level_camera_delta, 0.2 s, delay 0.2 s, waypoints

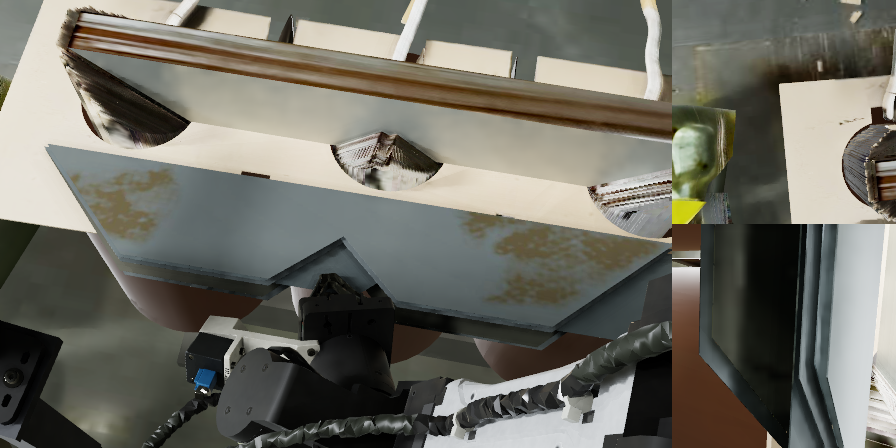R -5 678 242, -15 53 84, 4 -84 54, 8. L -299 393 476, 13 88 45, 96 0 -27, 93. Camera 705, 0 91 40, 100 0 0

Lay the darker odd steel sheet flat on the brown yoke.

R504476512494503504492
